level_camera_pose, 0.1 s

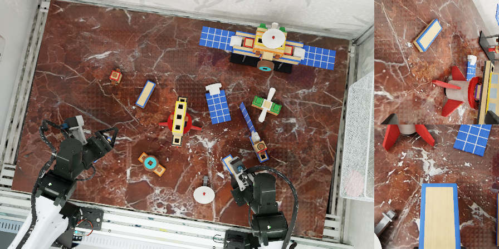R 153 1226 61, -32 75 58, 86 -3 51, 31. L -241 1203 181, 49 57 66, 62 -76 21, 69. Camera 1361, 0 98 17, 100 0 0
R538807265468575558586497551031 L440801295549557566562424521069

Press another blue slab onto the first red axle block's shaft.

R553805268472574562591500541000 L440801295549558566562424521070
